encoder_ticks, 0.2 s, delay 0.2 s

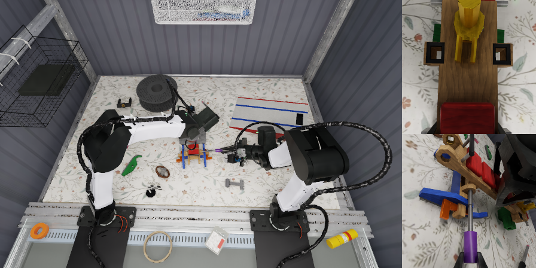R joints 10 93 19 35 -57 -84, 256 -116 49, 27 90 -36, 71 7 71, 12. L joints -52 112 80 -40 -24 -54, 315 11 56, 49 4 -87, 9 -100 0, 48. Camera -189 -47 818, 56 3 -83, 3 -100 -1
2166,3111,2260,2446,1403,1091,12,1452,3326,2955,1590,1778,1435,48

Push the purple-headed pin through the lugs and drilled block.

2177,3113,2256,2462,1410,1107,0,1453,3326,2955,1590,1772,1435,5
